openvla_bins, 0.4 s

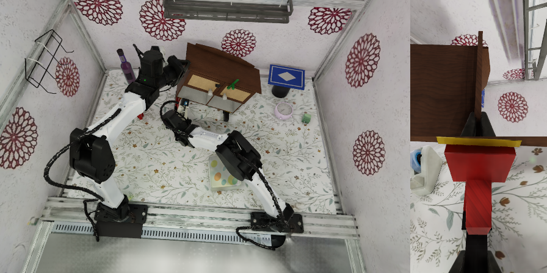R -133 -93 1050, -21 -46 87, 92 21 33, 20. L -69 -274 845, 59 -55 59, 42 -41 -81, 6. Camera 935, 1 -46 -89

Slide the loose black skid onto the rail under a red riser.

128 120 132 128 128 128 42 128 128 128 128 128 128 0
